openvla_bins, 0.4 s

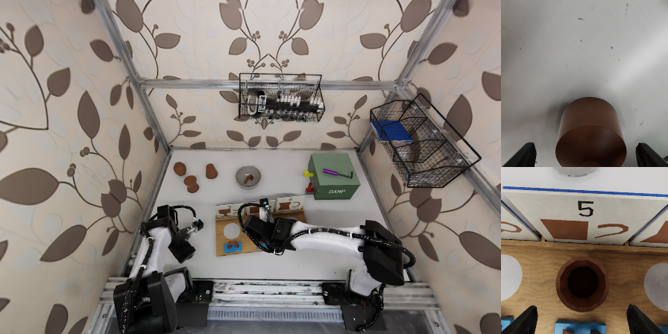R 56 229 827, -9 0 100, 99 -13 9, 73. L -268 328 834, 7 57 82, 70 55 -45, 80. Camera 898, -1 -63 -77

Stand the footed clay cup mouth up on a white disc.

128 128 128 128 128 128 201 130 135 134 126 131 129 223
